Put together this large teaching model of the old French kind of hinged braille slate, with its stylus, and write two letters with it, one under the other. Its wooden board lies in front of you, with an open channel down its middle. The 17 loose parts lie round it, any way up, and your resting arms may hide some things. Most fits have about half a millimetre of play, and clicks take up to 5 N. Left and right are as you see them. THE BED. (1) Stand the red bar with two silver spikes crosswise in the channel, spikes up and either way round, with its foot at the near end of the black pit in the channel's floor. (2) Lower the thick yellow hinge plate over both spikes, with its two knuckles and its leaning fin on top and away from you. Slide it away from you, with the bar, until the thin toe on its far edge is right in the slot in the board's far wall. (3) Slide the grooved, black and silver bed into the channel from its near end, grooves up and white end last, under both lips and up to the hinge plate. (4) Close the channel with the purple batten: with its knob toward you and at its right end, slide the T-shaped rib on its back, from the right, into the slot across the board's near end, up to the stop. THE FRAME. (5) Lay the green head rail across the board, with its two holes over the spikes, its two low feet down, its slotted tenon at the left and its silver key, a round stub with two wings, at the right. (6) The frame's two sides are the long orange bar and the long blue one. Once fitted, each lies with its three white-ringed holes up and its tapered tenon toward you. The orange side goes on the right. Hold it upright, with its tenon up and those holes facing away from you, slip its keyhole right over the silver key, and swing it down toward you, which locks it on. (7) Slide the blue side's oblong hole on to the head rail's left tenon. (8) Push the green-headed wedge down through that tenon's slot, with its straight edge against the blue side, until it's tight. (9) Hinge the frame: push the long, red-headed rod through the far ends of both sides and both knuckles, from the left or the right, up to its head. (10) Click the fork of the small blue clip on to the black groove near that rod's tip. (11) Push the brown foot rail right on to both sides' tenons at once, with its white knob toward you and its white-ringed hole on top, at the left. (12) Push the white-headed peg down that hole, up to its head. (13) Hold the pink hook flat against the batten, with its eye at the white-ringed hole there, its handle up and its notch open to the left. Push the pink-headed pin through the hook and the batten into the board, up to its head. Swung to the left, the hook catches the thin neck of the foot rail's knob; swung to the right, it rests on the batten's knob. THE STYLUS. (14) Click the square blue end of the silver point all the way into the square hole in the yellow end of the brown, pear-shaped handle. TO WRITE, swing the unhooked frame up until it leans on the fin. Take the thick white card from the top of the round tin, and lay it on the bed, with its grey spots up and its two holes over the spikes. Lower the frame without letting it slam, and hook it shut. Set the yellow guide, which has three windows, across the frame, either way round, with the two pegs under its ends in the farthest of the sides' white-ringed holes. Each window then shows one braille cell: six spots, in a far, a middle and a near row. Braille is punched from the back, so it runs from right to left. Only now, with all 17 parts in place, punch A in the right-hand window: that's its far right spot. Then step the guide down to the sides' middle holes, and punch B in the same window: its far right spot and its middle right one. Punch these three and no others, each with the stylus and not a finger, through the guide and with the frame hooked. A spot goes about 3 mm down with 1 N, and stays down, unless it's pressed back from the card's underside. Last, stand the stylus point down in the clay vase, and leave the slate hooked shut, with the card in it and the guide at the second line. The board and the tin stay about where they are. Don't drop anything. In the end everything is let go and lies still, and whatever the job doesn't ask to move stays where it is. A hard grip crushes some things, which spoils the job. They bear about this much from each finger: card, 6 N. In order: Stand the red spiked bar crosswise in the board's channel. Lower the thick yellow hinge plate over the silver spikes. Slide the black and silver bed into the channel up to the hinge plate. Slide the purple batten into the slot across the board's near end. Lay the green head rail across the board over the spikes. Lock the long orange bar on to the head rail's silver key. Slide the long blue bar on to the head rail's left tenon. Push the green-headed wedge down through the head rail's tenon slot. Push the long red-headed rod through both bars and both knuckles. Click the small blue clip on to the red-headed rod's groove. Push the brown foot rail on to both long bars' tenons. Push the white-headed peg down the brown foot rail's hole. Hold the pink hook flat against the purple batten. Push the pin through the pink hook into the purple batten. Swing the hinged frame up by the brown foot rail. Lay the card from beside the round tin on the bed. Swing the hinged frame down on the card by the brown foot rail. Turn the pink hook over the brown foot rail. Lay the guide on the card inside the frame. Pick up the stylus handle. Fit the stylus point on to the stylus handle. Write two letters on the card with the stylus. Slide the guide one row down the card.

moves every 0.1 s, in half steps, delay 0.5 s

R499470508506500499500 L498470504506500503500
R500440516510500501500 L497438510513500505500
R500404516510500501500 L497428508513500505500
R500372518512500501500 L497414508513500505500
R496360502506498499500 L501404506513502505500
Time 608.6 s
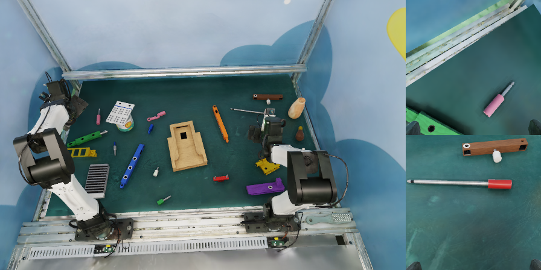C558 R564720395507560580600502490091 L362705402465579550552472581091

R494372483 L504404500511504505500
R489390451486494500500 L525412473503514506500
R484402429478492498500 L545420449495526509500
R480406408470488499500 L573410417491546513500
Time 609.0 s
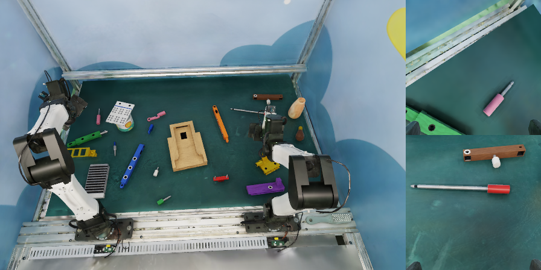C558 R564713397507558581600502490091 L362704402465579550552472581091

R476408394466486498500 L595404397488562517500
R477412380462484498500 L609406377484572522500
R475414370460484498500 L613408373483578524500
R478426372458484499500 L612410367485582526500
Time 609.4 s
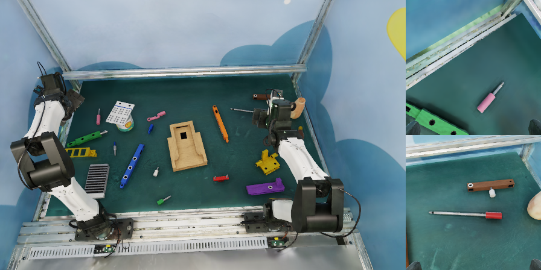C558 R563691396506554584600503491091 L363695400465578552554471579091

R480436375458484499500 L610408365487584528500
R486462395462486498500 L602414370489580527500
R489484417468488498500 L595414377493576525500
R491514441472492497500 L575438399492562521500
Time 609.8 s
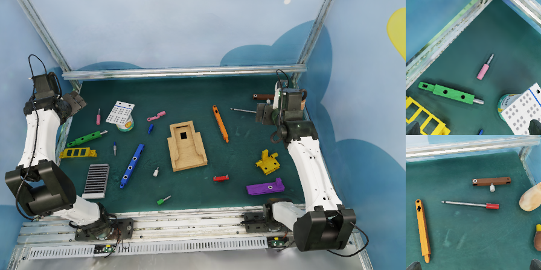C558 R561671383503562578600502495091 L376678386474577558575479562091

R492524461478494498500 L558460421492548515500
R493520477486494500500 L537492454489532507500
R494510487492496501500 L522512477488520503500
R495504492494496501500 L511510491494512501500
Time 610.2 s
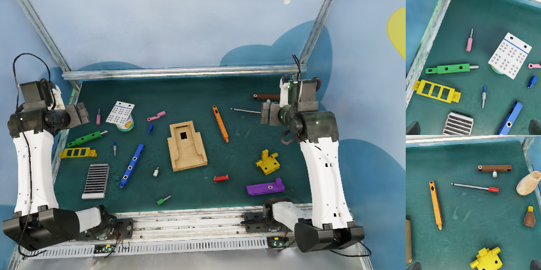C558 R559657369499571570600501500091 L391664366486577562595492530091

R495504494 L508504499498508500500
R495502494 L506502501500506500500
R495498494 L506500501
R495498494 L506500501
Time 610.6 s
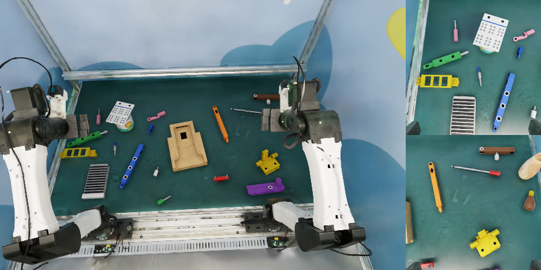C558 R558659363498578563600500502091 L399658355494579561600500510091

R496498496 L506500501
R496498496 L506500501
R496496496 L504500502
R495496494 L504498502
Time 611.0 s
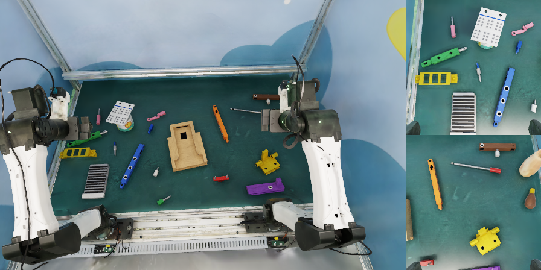C558 R558660363498579562600500502091 L399659354495580560600500507091

R495496494 L504498502
R495496494 L504498502
R496496496 L504498502
R496496496 L504498502
R496496496 L504498502
R496496496
R496496496
R496496496
R496496496
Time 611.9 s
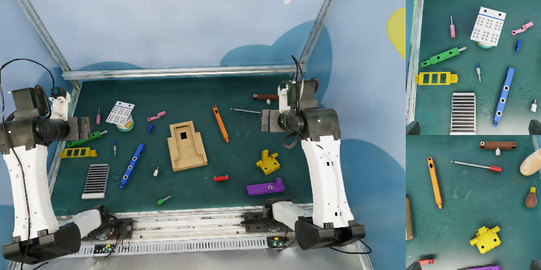C558 R558661363498580561600500502091 L400659354496580559600500506091

R496496496
R496496496
R496494498
R498494498
R498494500
R498496500
R500496500
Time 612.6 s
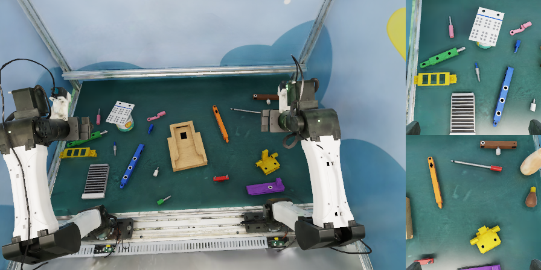C558 R558661363498580560600500503091 L400659354497580560600500505091

R486498504504490500500 L510502503502510502500
R474502505506480499500 L523504506504518502500
R446522504504456500500 L551526506502542504500
R424544502502438498500 L573542506500560504500
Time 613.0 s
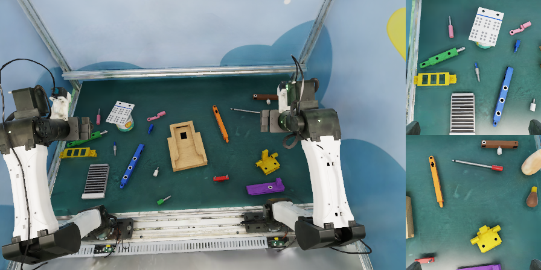C558 R558661362497580560600501503091 L400659354497580560600500505091

R401564495500418498500 L597556499500580504500
R384570493502406498500 L608560498502592504500
R386566489506404501500 L608556490506594501500
R390558486508408503500 L603550486510590499500
R414540487511426505500 L579532487514572498500
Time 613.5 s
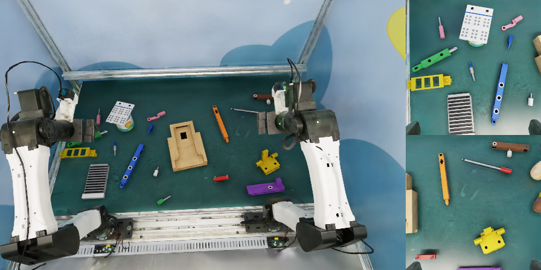C558 R553663362490580559599500516091 L405663354504581558600500493091

R434528489511442507500 L561518489514556496500
R461516494507466505500 L535506492510534497500
R479514492500480504500 L519504494504518496500
R487510495498488502500 L509502495502508496500
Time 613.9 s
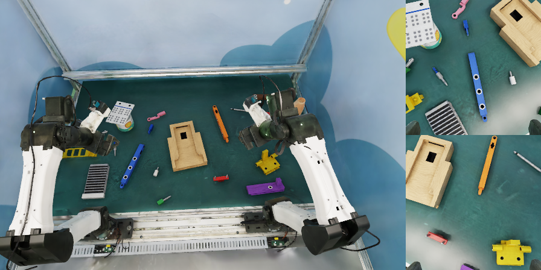C558 R536675359467582546582500557091 L421674352528584547587500450091

R492510497498494502500 L506502495
R494510497 L506502497
R494510497 L504502498
R494510497 L504500498
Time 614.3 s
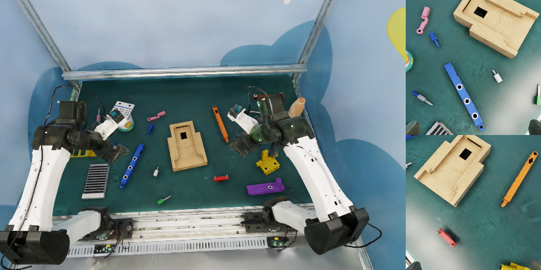C558 R528679356455581538564499577091 L429679351540582541570501429091

R496510496 L504500498
R496510498 L504500498
R496510498 L504500498
R496510498 L504500498
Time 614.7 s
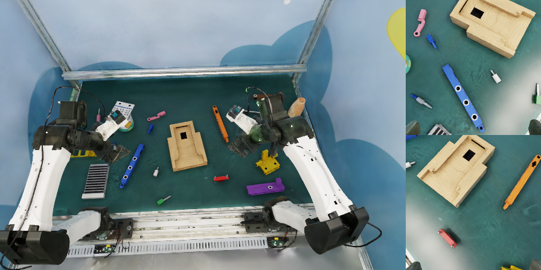C558 R527679356454580538562499578091 L430679350541582540569501427091

R496510498 L504500498
R496510498 L504500498
R496508498
R498504498
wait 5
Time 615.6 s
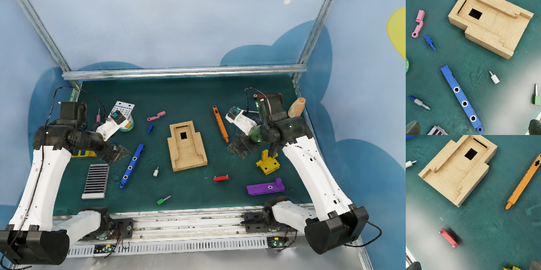C558 R526680356453581536562500579091 L431679350542581540568500427091

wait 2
R496508496498506500500
R489518495494512501500
R480556482483530496491
R475586477473548491491
R479612470472566485491
R485620475476582481495
R488614481490592483493
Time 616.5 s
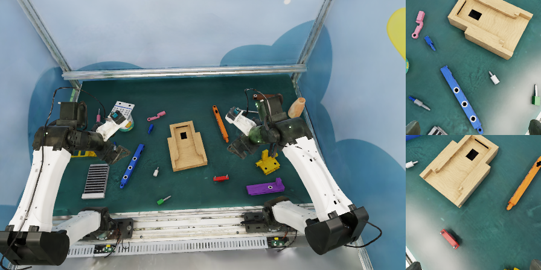C558 R526681355452580536561501579091 L431679350543581540568500427091

R490604487502600486495
R493584495517596494500
R494568501527592503500
R499544512531578507500
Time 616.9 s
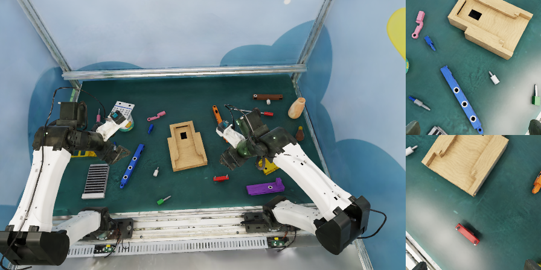C558 R520696347461588529570508571080 L431679350543581540568500427091

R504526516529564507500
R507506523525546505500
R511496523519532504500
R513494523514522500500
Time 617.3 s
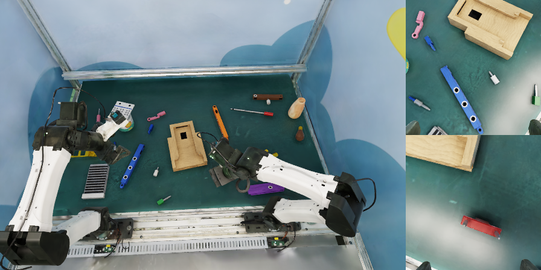C558 R516715338482593533590502544075 L431679350543581540568500427091

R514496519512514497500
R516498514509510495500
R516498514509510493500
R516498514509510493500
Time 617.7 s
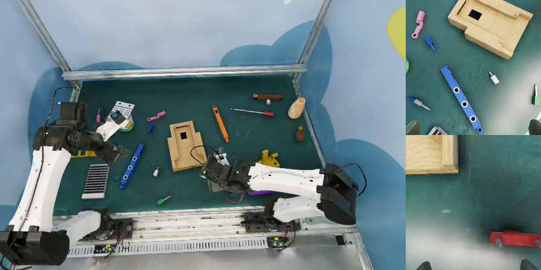C558 R515721337488589544598502521075 L431679350543581540568500427091

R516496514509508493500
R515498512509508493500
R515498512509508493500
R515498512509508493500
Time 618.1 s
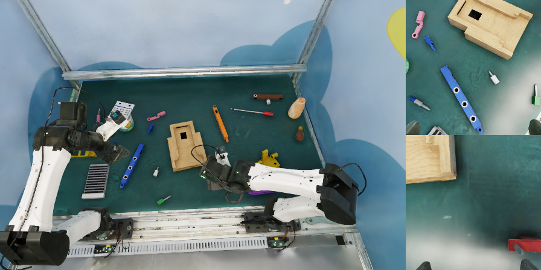C558 R515720338488588546598504517075 L431679350543581540568500427091

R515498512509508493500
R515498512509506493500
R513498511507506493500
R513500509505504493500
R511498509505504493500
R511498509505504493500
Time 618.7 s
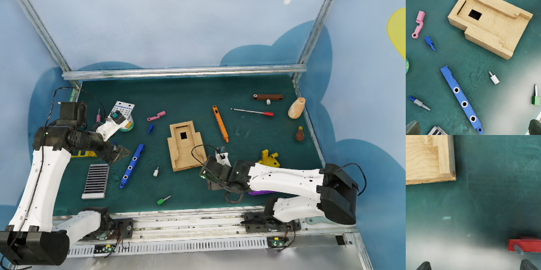C558 R515720338489588547599504516075 L431679350543581540568500427091

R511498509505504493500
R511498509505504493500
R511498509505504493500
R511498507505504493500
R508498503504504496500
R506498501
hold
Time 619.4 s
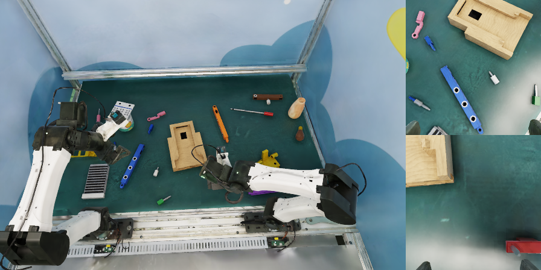C558 R516720339490587548599504515075 L431679350543581540568500427091

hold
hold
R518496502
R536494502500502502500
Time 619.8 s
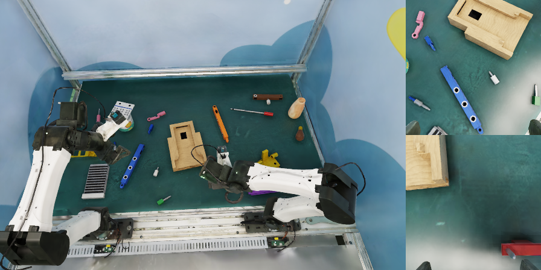C558 R517720340492586550599501514075 L431679350543581540568500427091

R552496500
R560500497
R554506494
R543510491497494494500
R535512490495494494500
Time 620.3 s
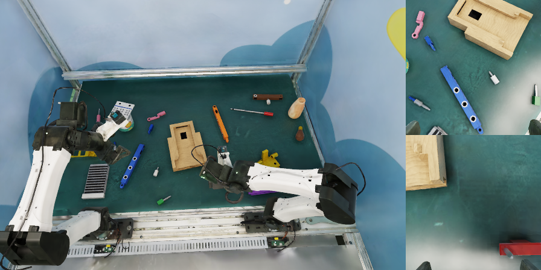C558 R518720340492586550599501513075 L431679350543581540568500427091

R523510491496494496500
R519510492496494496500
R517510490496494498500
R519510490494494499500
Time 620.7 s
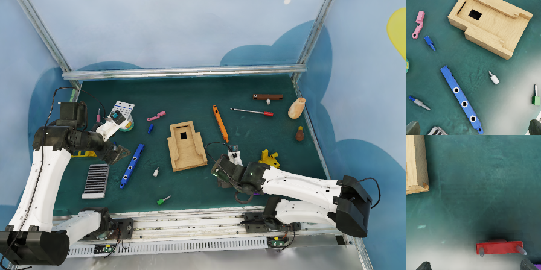C558 R526718341492585553599503510075 L431679350543581540568500427091

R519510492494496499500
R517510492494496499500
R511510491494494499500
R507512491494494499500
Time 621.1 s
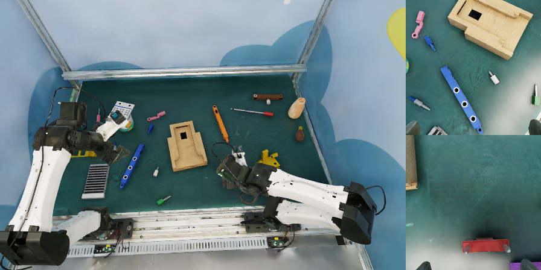C558 R530719340493585553599502511074 L431679350543581540568500427091

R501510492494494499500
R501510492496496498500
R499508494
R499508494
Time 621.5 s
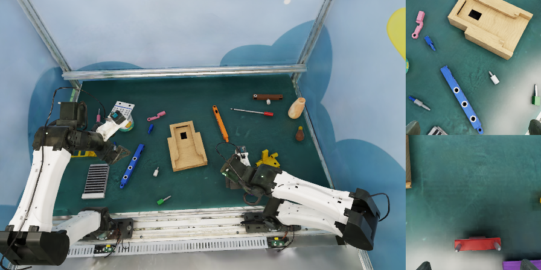C558 R533719340493584553599502510074 L431679350543581540568500427091

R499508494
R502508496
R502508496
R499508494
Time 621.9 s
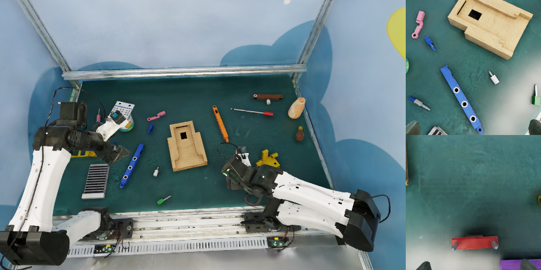C558 R533719340493585553599501511074 L431679350543581540568500427091

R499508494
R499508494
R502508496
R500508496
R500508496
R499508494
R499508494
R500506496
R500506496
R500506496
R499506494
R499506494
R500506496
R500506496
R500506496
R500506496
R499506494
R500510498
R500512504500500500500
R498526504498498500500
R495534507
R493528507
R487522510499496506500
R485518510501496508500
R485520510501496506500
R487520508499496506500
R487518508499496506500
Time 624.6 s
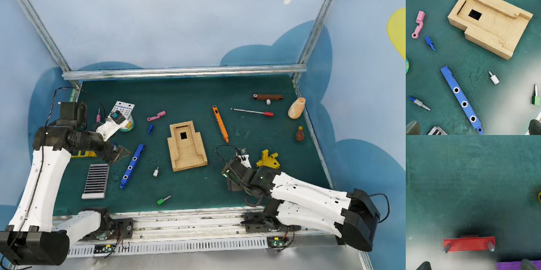C558 R535723340496586551599498511074 L431679350543581540568500427091

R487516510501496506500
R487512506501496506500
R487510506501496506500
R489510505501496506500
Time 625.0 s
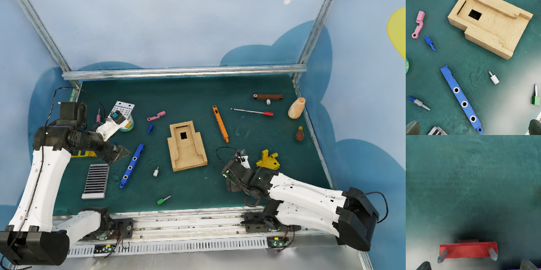C558 R535727340496586551599498511074 L431679350543581540568500427091

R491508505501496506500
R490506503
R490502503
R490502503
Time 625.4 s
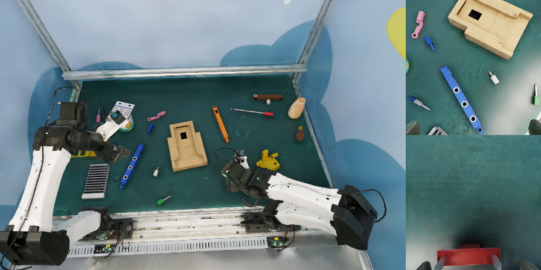C558 R534729341495586551599499511074 L431679350543581540568500427091

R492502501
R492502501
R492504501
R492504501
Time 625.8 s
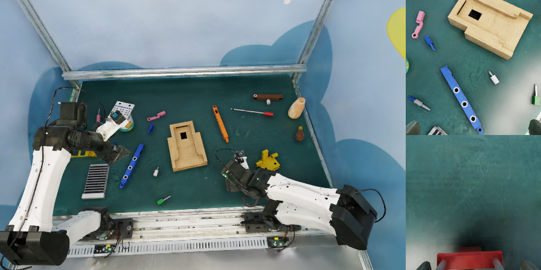C558 R534730342495585552599499512074 L431679350543581540568500427091

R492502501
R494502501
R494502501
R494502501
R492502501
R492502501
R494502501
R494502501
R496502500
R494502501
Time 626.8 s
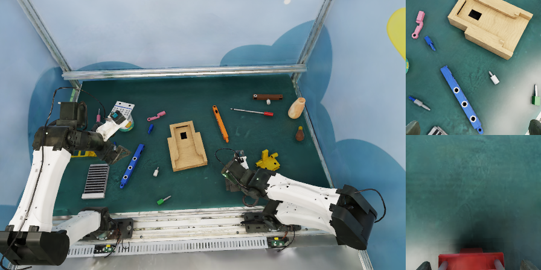C558 R534730342494585552599499512074 L431679350543581540568500427091

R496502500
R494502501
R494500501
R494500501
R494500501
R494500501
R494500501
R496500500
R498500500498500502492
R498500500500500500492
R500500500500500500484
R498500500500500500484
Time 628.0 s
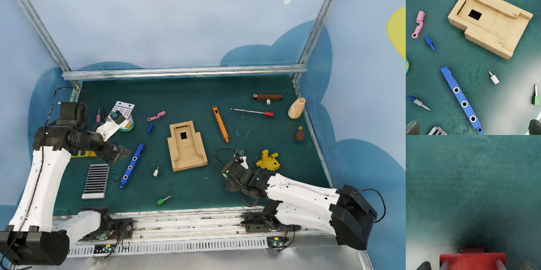C558 R533730342493585552599500513074 L431679350543581540568500427091

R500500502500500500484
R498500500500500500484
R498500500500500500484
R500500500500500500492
